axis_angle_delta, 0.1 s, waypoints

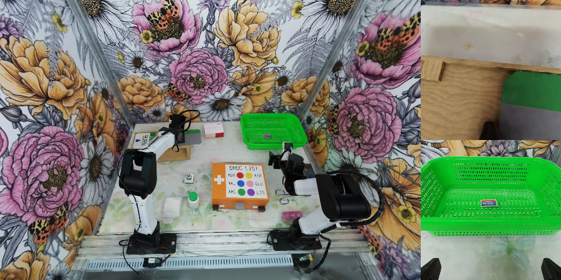R 390 -317 117, 95 -6 -31, -5 -100 3, 95. L 491 254 139, 60 27 -75, 22 -96 -17, 0. Camera -155 65 881, 65 -2 -76, -2 -100 0

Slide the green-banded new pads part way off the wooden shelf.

right position: 0.0 0.0 0.0
left position: -0.4 3.1 0.0; rotation: -0.20 0.36 -0.91 1.4
